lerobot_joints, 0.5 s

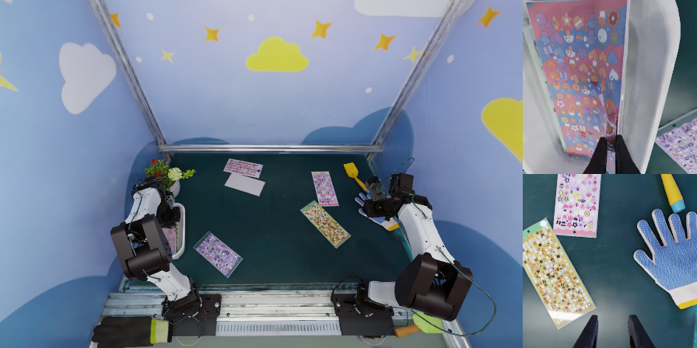R joints -18 77 62 -51 -10 -21, 306 -367 155, 44 4 -90, 9 -100 0, 28. L joints 23 98 70 -64 -1 12, 269 420 80, -2 1 -100, 19 -98 -1, 9. Camera -123 65 893, 64 -1 -77, 0 -100 1
{"right_j1.pos": -18.3, "right_j2.pos": 77.4, "right_j3.pos": 62.0, "right_j4.pos": -50.7, "right_j5.pos": -10.1, "right_j6.pos": -21.4, "right_grip.pos": 31, "left_j1.pos": 23.0, "left_j2.pos": 97.6, "left_j3.pos": 70.4, "left_j4.pos": -64.4, "left_j5.pos": -1.4, "left_j6.pos": 11.9, "left_grip.pos": 9}

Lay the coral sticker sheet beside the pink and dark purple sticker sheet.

{"right_j1.pos": -18.3, "right_j2.pos": 77.4, "right_j3.pos": 62.0, "right_j4.pos": -50.7, "right_j5.pos": -10.1, "right_j6.pos": -21.4, "right_grip.pos": 30, "left_j1.pos": 25.8, "left_j2.pos": 97.2, "left_j3.pos": 88.2, "left_j4.pos": -82.5, "left_j5.pos": -1.1, "left_j6.pos": 14.3, "left_grip.pos": 2}
